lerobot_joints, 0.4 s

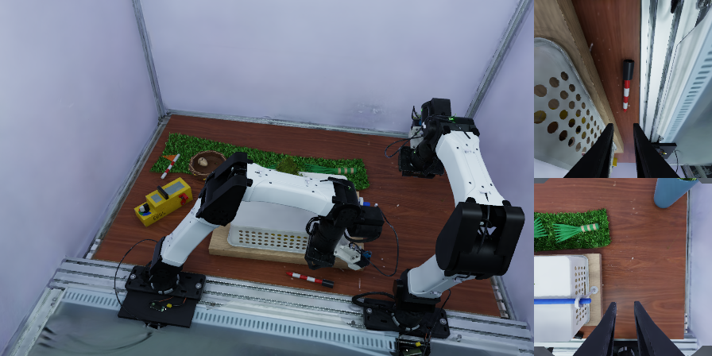R joints 2 74 76 -66 0 2, 292 -294 225, 43 0 -90, 0 -100 0, 26. L joints -80 124 107 -82 -3 16, 74 -69 90, 3 15 -99, -99 11 -1, 28. Camera -440 -13 882, 70 9 -71, 15 -99 1
{"right_j1.pos": 2.0, "right_j2.pos": 74.1, "right_j3.pos": 76.0, "right_j4.pos": -66.1, "right_j5.pos": 0.1, "right_j6.pos": 2.0, "right_grip.pos": 28, "left_j1.pos": -79.9, "left_j2.pos": 124.4, "left_j3.pos": 107.2, "left_j4.pos": -81.7, "left_j5.pos": -2.6, "left_j6.pos": 16.1, "left_grip.pos": 30}

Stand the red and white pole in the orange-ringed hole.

{"right_j1.pos": 2.0, "right_j2.pos": 74.1, "right_j3.pos": 76.0, "right_j4.pos": -66.1, "right_j5.pos": 0.1, "right_j6.pos": 2.0, "right_grip.pos": 28, "left_j1.pos": -81.2, "left_j2.pos": 129.3, "left_j3.pos": 113.1, "left_j4.pos": -81.8, "left_j5.pos": -2.2, "left_j6.pos": 18.2, "left_grip.pos": 31}
